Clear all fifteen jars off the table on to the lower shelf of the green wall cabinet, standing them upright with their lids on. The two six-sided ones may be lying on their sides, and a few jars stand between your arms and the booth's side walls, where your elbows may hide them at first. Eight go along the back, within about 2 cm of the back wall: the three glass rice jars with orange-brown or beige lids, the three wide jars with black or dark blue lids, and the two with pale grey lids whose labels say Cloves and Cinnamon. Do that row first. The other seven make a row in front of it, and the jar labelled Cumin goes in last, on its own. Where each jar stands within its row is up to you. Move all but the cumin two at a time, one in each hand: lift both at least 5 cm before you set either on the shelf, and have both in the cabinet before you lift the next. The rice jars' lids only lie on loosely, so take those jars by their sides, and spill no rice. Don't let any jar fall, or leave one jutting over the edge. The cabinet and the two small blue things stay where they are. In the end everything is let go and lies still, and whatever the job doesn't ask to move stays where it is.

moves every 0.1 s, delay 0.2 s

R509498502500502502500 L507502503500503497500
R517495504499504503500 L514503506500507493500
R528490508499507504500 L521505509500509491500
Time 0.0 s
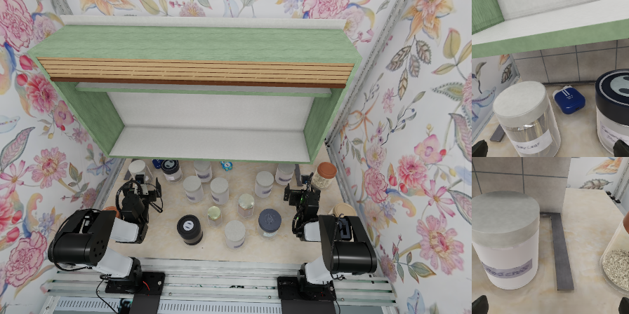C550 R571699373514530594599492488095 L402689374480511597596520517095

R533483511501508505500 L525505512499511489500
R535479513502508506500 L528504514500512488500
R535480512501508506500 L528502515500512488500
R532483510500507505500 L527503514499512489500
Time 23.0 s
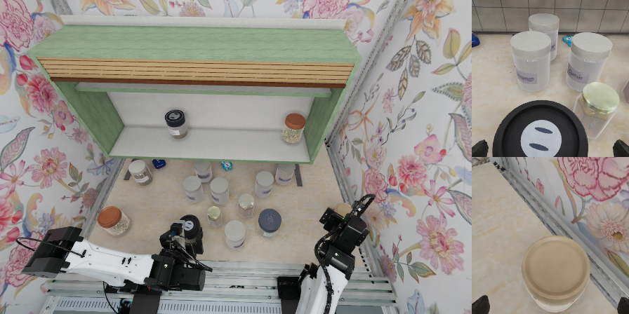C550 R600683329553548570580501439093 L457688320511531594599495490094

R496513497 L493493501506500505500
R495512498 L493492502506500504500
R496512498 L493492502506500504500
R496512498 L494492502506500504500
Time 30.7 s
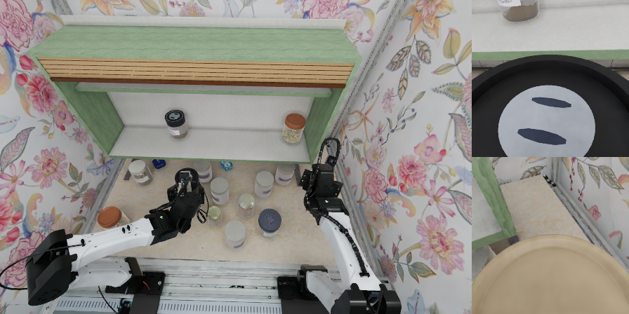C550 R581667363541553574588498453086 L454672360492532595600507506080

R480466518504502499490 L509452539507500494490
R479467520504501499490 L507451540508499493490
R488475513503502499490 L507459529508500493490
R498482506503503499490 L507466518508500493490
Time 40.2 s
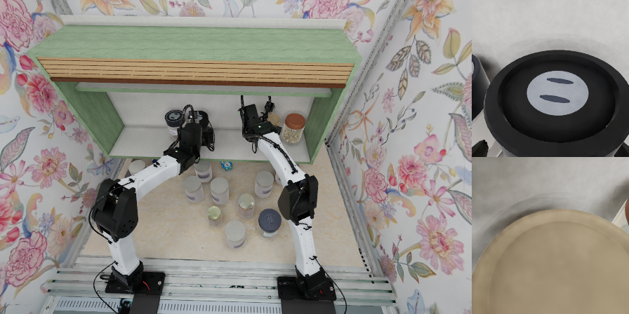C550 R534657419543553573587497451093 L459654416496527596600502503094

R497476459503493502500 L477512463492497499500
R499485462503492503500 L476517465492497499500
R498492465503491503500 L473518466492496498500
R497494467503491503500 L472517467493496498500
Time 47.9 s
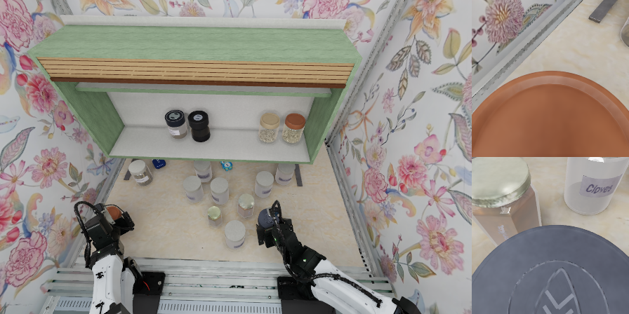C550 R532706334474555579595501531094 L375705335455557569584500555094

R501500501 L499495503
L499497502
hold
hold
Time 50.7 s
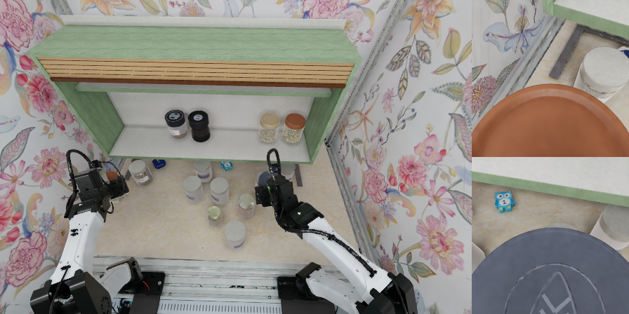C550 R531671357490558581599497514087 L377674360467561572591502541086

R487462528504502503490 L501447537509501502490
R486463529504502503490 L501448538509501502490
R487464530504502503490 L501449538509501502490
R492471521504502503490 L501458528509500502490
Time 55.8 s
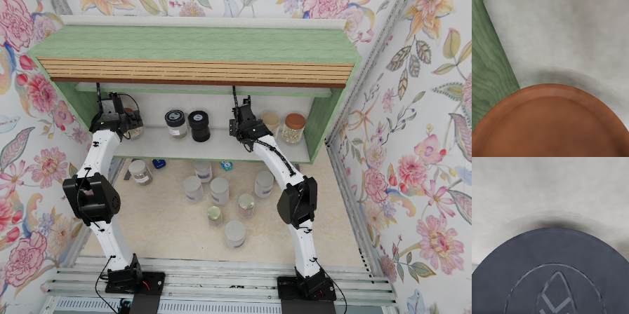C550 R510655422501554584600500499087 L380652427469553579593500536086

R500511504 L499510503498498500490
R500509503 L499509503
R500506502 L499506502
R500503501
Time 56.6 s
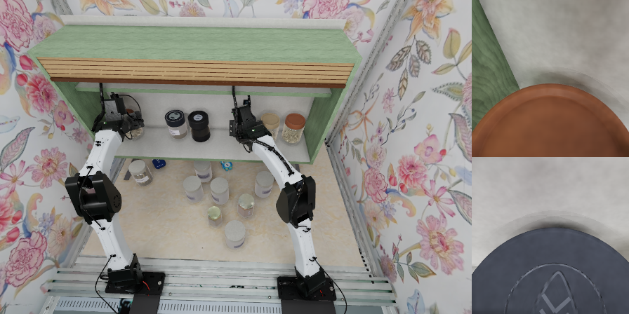C550 R510657423503554584600500497087 L380654429468554578592500538086

R500503499
R500503500
R500503500
R500502500
R500502499
R500502499499500499514 L500501499499500500514
R500502500499500499508 L500501499499500500510
R500502500499500499507 L500501499499500500509
R500502499 L501505498
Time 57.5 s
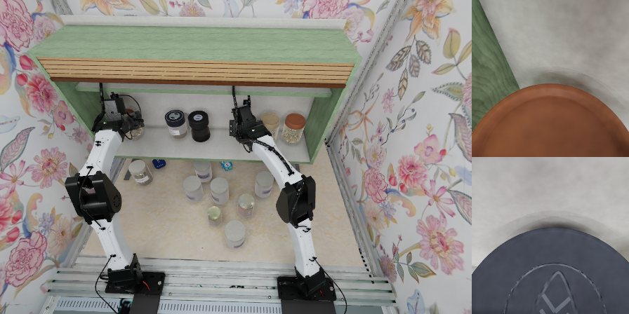C550 R510657424503554584600500497090 L380654429468553578592500538090

R500502498 L501510497497500499500
R500502498 L501510497497500499500
R500502497 L501510497497500499500
R500502498 L501510497497500499500
R499501498 L501510497497500499500
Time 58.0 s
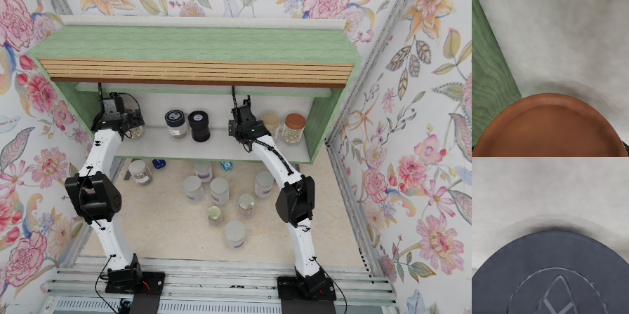C550 R510657424504554584600499496093 L380652429467552579592500538094

L501508497
L501504498
L500501499
L500500499
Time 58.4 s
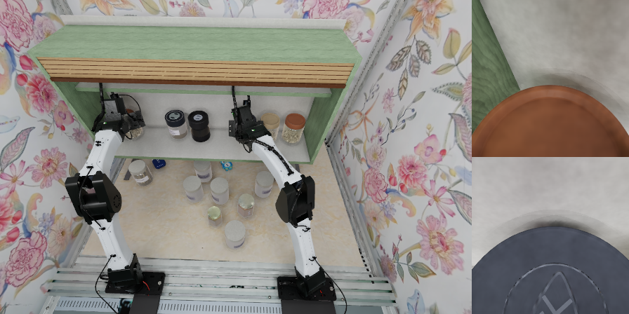C550 R511657423504555583600499496093 L380654429467553578592500538094

hold
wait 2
R500495494 L504494491
R501492488 L508488483
R501487480 L513479474501502500500
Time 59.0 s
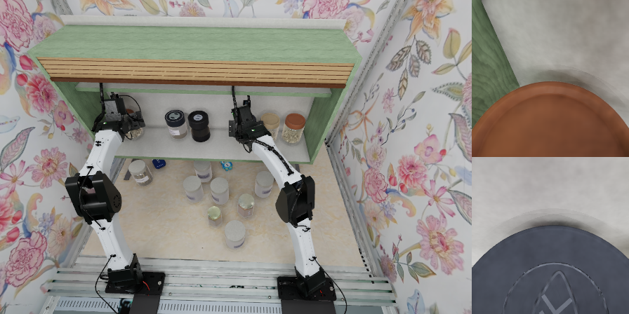C550 R511657423504555583600499496093 L380655428468554577592500538094

R502480474 L518465469503503501500
R500470469502497502500 L521466467505506501500
R499466466504496502500 L524476467506508502500
R503475465503494502500 L527494470505510502500
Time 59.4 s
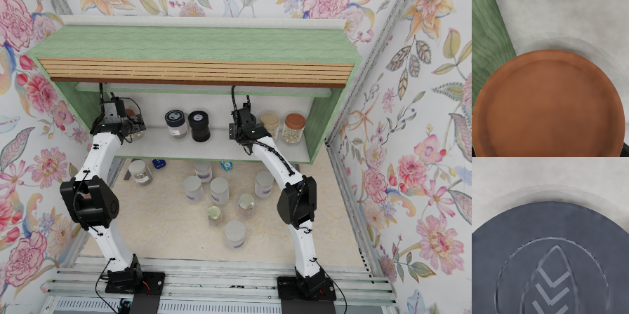C550 R511659421505558582600497497093 L382654422469557576593501537094

R506484467502492502500 L529502476505511502500
R507493471502491502500 L530504481506512502500
R507497474503490503500 L530502483508513502500
R507498476504490503500 L530500483509513502500
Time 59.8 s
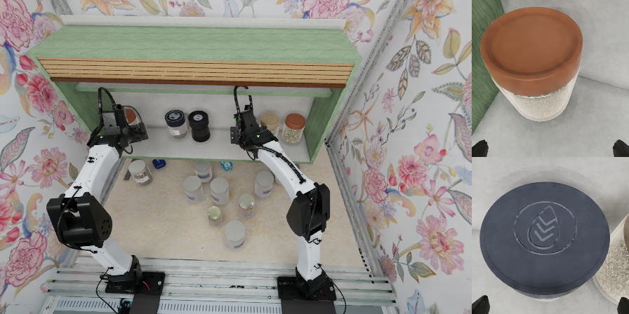C550 R512654409500558581600497502093 L391654408475556579595500530094

R508497478505490503500 L530498484510513502500
R511495480506490504500 L531498485510513502500
R512495480506491504500 L531499484510512502500
R511496480506490504500 L531501484510512502500
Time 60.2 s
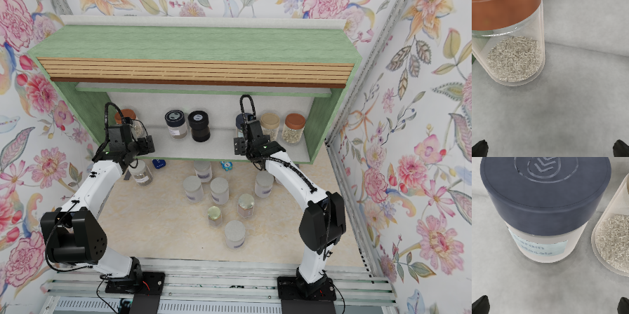C550 R515659400493560579599497510093 L400661400484555582598499519094

R510497480506490504500 L530502484510512502500
R509499479506490503500 L529502484510512502500
R510500479506490503500 L529502484510513502500
R509500479506490503500 L530501484510513502500
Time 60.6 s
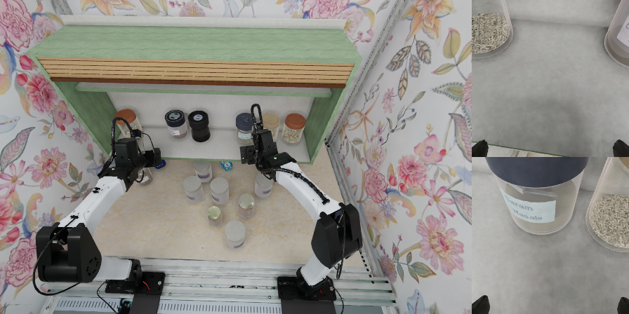C550 R520663392487560579598498518093 L409667391493553585600499509094

R509500479507490504500 L530501483510513501500
R509501479507489504500 L531502483510513501500
R508502479507489503500 L530503483510513501500
R508503481507489503500 L530504483510513501500
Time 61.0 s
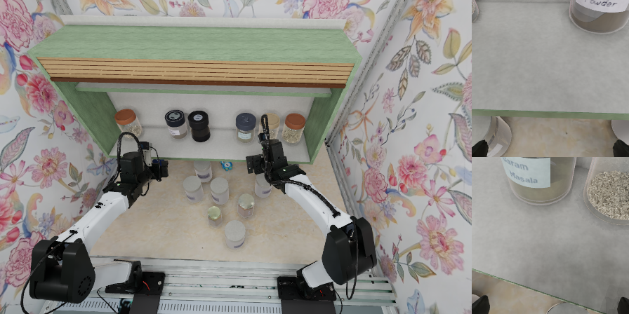C550 R524667385481559578597499525093 L418673383503550587600499498094

R507505481507488503500 L530504483510512500500
R507508483507487503500 L530504482511512500500
R507510484507487503500 L530503482511513500500
R506510486507486503500 L530503482511513499500
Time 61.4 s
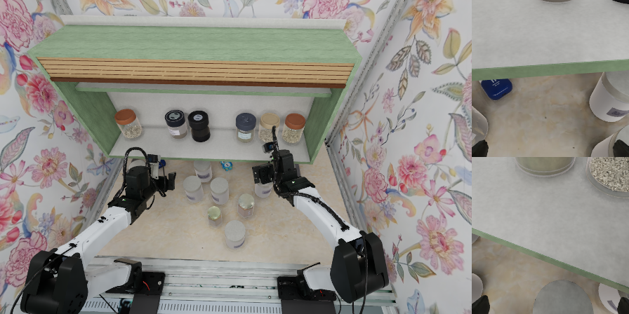C550 R528671379475558578595500531093 L425679376512547587599498487094

R506511487507486504500 L530502482511513499500
R505509488508486504500 L529501483510512499500
R503507489508487503500 L525499486510511499500
R500503490508488503500 L521496489510509499500
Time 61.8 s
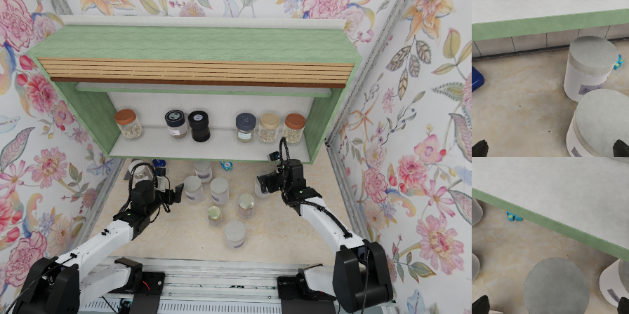C550 R534679374466557575592501540093 L435686366524543587596498474094

R500500492507490503500 L517495492509508499500
R501499494507492503500 L515494494508507499500
R501499495506494502500 L512492496507506499500
R501499495505495502500 L511492497506505499500
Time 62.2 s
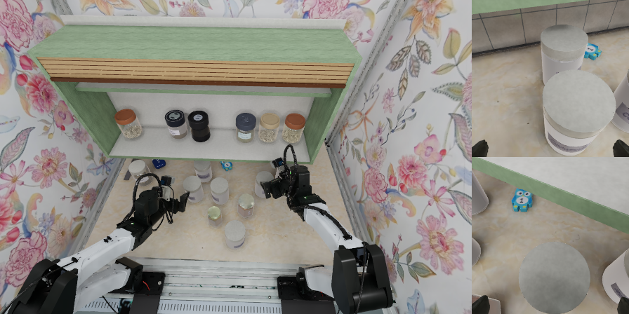C550 R536684371460555573588502547093 L441690361532540586594498465094

R500499495505496502500 L510493497506505500500
R501499495504496502500 L509494497506504500500
R502501495504496501500 L508496496505504500500
R502500495504497501500 L508495496505504500500
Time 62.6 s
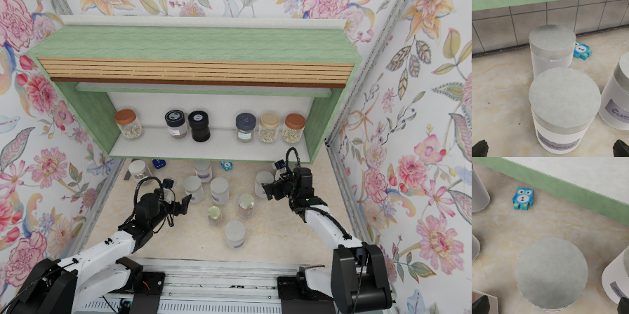C550 R537685371458554573587502549093 L443690359536539585592498462094

R500499495504497501500 L506493499505503500500
R499498495503497502500 L505492501505503500500
R498495496504497502500 L503491502505502500500
R498495497504497502500 L503492502505502500500
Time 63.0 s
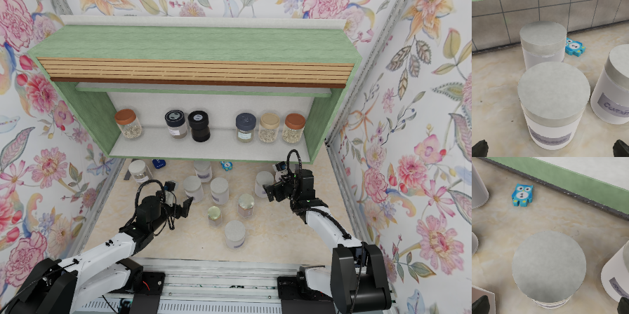C550 R538687370458553573587502549093 L445692358538538584591498460094

R498496497503497501500 L502493502504502500500
R498496496503498501500 L502493501504502500500
R499496497503498501500 L502494501503501500500
R499497498 L501496501
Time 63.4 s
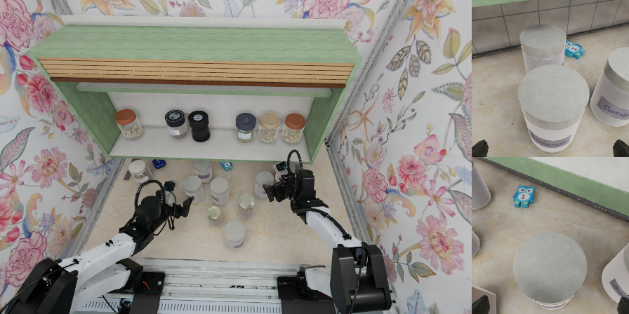C550 R538686370457553573587502550093 L445691358538537585591498459094

L501498501
hold
hold
hold
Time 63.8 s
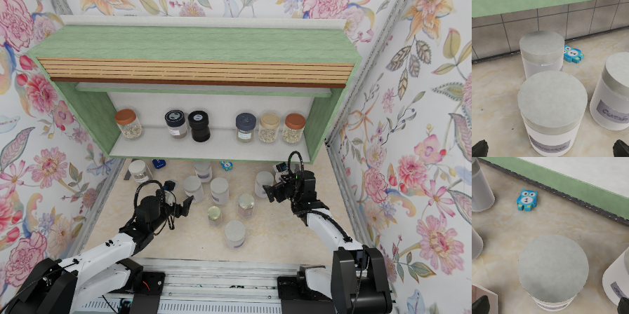C550 R538685369455550574586501552093 L446689358539535585591499459094

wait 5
R498511505 L503508507500500500500
R496522510500501500500 L507515515501500499500
R493533515 L510522522
R492535517 L512518525504500498500
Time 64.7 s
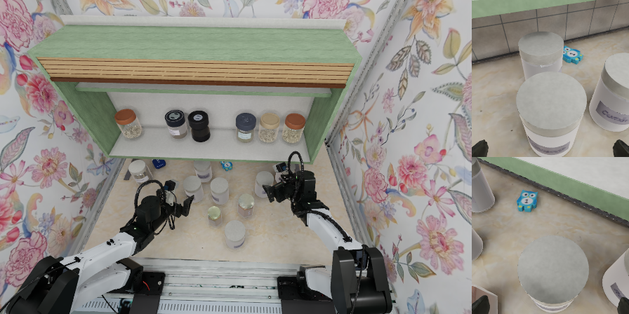C550 R538686370455550574586501552093 L446691359539535585591500458094

R493521515502502500500 L510502520507500497500
R492511516504502501500 L510491522509500496500
R491507517504502501500 L510486523509500496500
R491510516503502501500 L510490524507500497500
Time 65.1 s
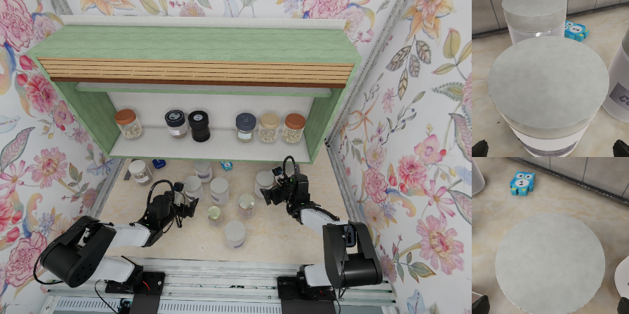C550 R536698373455553572586502552093 L449704363539541582591500458094

R492511514 L509493521505500497500
R494505512 L506491516505500498500
R494502511 L505492515504500498500
R494502511 L505493514504500498500
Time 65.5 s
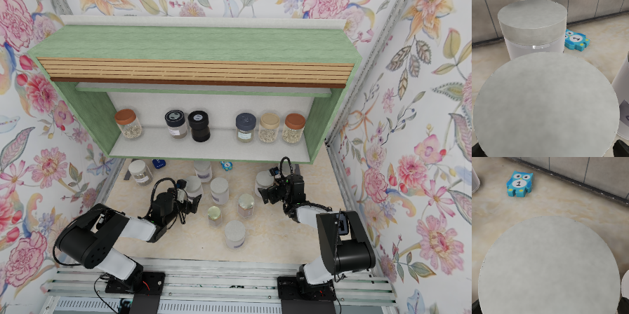C550 R534702376455551573586501552093 L451704368539538584591500458094

R493504511500501500500 L505495515503500499500
R493504512 L504496514503499499500
R493502513 L504495514503499499500
R494499513 L504495512503500499500
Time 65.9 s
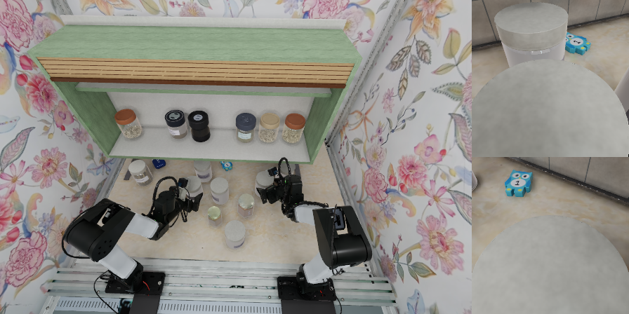C550 R533704377455551573586501552093 L452705371539537584591500458094

R495498511 L503494510
R496497509 L502493508
R496497508 L501493507
R496497508 L501494507
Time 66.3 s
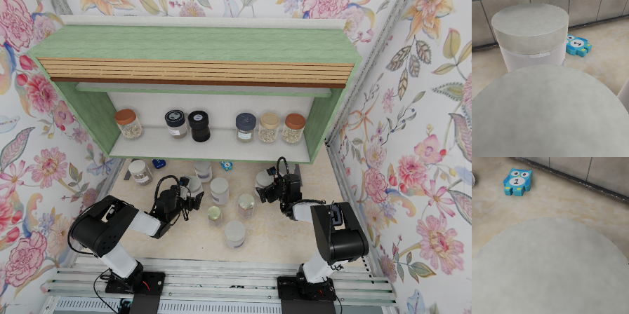C550 R533705379455552573585501552094 L453705372539537584591500458094

R497497508 L501494507
R498498506 L501495505
R499499504 L501497503
hold
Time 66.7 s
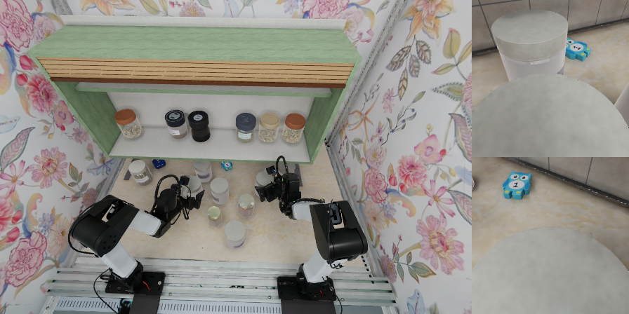C550 R532705380455551574586501551094 L454704373540535585590500457094

hold
hold
hold
R500500500500500500460 L499501500500499500460
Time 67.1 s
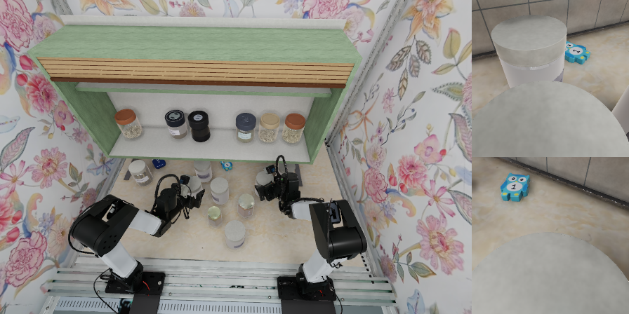C550 R532705381456551574586501551094 L454704374540534585590500457094

R500499500500500500460 L499501500499499500460
R500500500500500500460 L500501500499500500460
R501500500500500500460 L500501499499500500460
R500500499500500500460 L500501499499500500460
